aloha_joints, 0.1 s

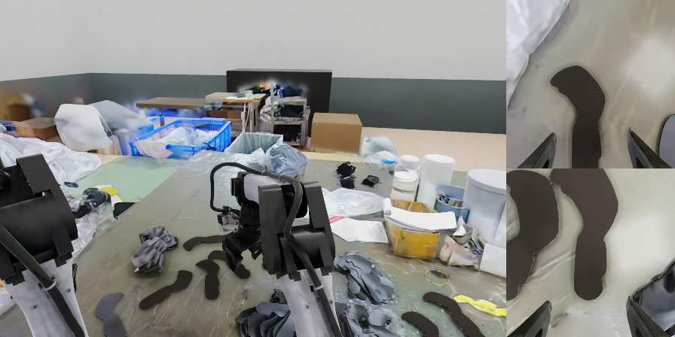R joints 27 138 123 -65 -5 -28, 444 88 45, 10 16 -98, 83 -56 -1, 68. L joints 59 104 67 -34 14 32, 237 477 48, 36 15 -92, 41 -91 1, 67. Camera -170 -83 560, 90 22 -37, 23 -97 0
[1.022, 1.823, 1.166, -0.590, 0.242, 0.565, 0.72, 0.475, 2.416, 2.140, -1.138, -0.085, -0.483, 0.74]

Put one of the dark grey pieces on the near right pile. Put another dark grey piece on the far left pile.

[1.027, 1.835, 1.158, -0.565, 0.243, 0.573, 0.71, 0.480, 2.430, 2.142, -1.125, -0.083, -0.476, 0.74]
